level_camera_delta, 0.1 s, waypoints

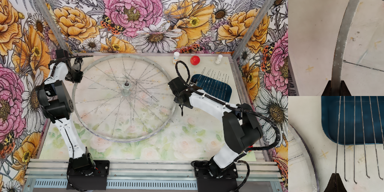R 227 835 468, 30 84 46, 87 -3 -49, 2. L -397 851 616, 0 94 35, 97 9 -24, 13. Camera 928, 0 86 51, 100 1 0

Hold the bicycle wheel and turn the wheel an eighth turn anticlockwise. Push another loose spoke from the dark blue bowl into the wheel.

R492477482502500500498 L500500500502500500495
